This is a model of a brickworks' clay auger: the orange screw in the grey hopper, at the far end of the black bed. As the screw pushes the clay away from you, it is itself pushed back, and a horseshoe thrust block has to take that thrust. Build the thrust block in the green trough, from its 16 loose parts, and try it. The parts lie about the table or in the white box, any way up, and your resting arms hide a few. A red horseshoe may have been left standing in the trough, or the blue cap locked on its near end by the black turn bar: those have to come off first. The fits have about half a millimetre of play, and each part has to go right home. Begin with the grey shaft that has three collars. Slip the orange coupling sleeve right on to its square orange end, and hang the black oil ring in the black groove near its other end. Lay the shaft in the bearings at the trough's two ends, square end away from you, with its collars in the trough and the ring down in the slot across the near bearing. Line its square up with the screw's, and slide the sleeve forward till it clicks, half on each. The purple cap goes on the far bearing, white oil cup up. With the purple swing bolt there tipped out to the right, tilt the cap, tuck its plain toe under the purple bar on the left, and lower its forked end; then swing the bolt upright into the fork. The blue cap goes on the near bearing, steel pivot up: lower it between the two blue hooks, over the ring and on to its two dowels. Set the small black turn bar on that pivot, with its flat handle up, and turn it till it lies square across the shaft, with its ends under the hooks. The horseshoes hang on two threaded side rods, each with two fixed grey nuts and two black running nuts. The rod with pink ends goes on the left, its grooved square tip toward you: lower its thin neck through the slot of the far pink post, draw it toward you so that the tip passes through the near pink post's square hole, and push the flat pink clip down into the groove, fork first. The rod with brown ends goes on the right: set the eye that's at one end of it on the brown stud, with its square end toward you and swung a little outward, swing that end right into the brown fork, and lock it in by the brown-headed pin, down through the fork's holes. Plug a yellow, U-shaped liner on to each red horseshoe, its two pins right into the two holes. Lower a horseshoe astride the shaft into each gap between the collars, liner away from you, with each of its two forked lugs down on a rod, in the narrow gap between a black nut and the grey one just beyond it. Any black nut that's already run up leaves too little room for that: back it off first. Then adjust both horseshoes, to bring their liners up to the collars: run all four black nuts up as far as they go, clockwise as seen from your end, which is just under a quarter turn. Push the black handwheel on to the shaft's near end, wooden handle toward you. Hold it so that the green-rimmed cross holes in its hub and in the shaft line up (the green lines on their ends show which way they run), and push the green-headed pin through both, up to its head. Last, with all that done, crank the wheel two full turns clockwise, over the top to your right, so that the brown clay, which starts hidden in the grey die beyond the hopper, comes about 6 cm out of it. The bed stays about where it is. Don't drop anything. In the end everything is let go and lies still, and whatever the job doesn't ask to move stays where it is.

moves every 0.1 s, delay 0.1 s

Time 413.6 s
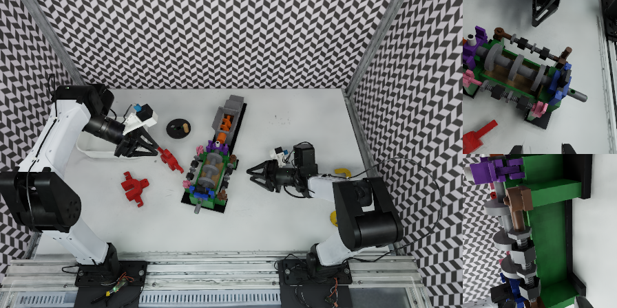C559 R512702353409534524531594483036 L447661352579561491510474404024

R482489504514498514500 L500499492494500501500
R485487504513498511500 L500499492494500501500
R487484504512498509500 L500499492494500500500
R489484503512498507500 L499499492494500500500
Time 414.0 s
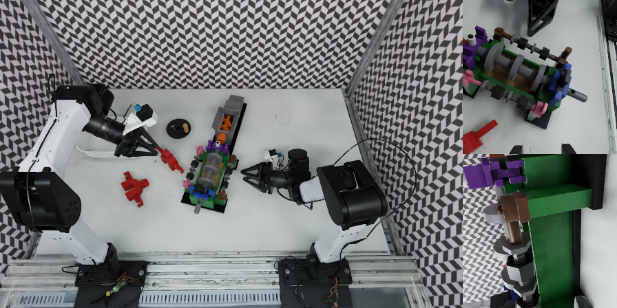C559 R507704355407525525523597487036 L447661352579561491510474404024

R490487502510498506500 L499499492494500500500
R490490501509498505500 L500499492494500500500
R490491500508498505500 L500499492494500500500
R490490501508498505500 L500499492494500501500
